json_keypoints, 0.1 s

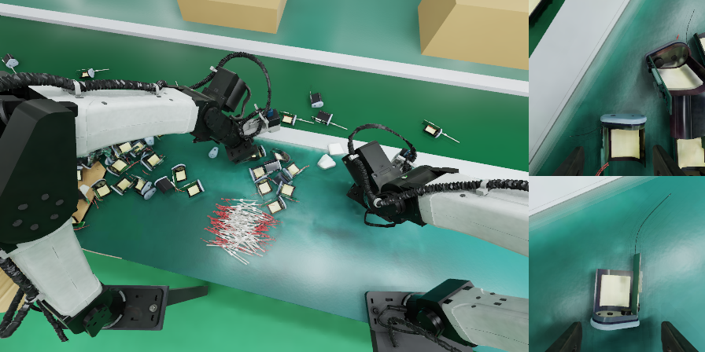R 249 -266 21, 36 -32 -88, -60 -80 4, 60. L 373 34 27, 16 -44 -89, -94 -33 -1, 52. Camera 55 -5 557, 41 1 -91, 1 -100 -1
{"right": {"points": [205.2, -228.0, 126.3, 272.6, -234.5, 19.5, 224.7, -298.1, 22.9]}, "left": {"points": [354.3, 86.1, 133.3, 339.5, 21.7, 26.9, 407.3, 45.6, 27.3]}}

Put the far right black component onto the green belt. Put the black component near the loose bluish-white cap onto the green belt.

{"right": {"points": [212.3, -227.0, 120.8, 281.2, -228.9, 14.6, 234.0, -294.0, 15.6]}, "left": {"points": [354.7, 83.2, 120.6, 339.0, 17.9, 15.0, 406.4, 41.6, 14.4]}}
